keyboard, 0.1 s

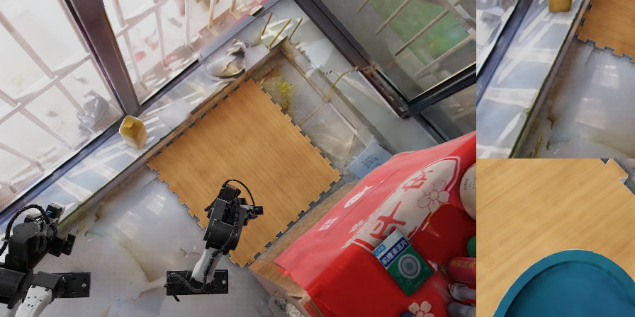R 226 1607 78, 62 78 4, 7 -1 -100, 54. L -351 1247 29, 25 78 58, 92 0 -40, 93. Camera 1747, 12 98 17, 99 -12 0

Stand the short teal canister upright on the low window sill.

R> r1 x6
